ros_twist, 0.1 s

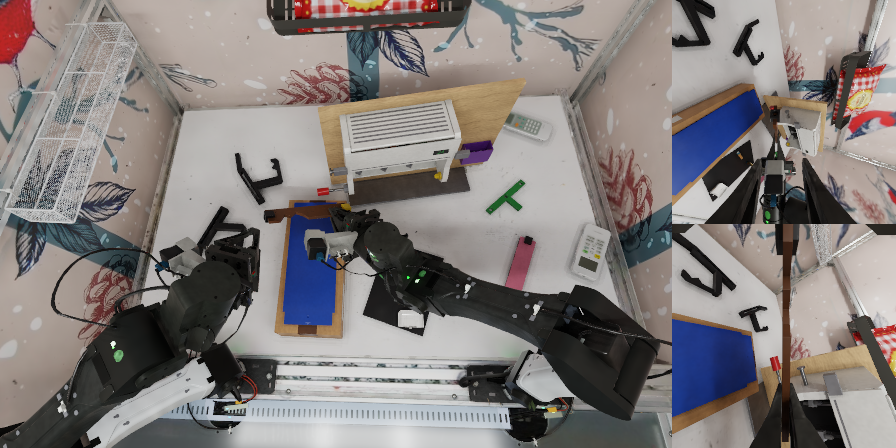R 308 70 188, 72 64 -26, 50 -22 84, 6. L 203 194 294, 84 -18 -51, 49 -16 86, 41. Camera 0 5 853, 39 8 -92, 3 -100 -8

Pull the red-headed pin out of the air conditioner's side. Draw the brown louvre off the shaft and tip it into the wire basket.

right_twist: {linear: {x: -0.006, y: 0.012, z: 0.003}, angular: {x: 0.01, y: 0.03, z: 0.03}}
right_gripper: {position: 0.000}
left_twist: {linear: {x: 0.037, y: -0.008, z: -0.031}, angular: {x: 0.00, y: -0.01, z: -0.03}}
left_gripper: {position: 0.042}
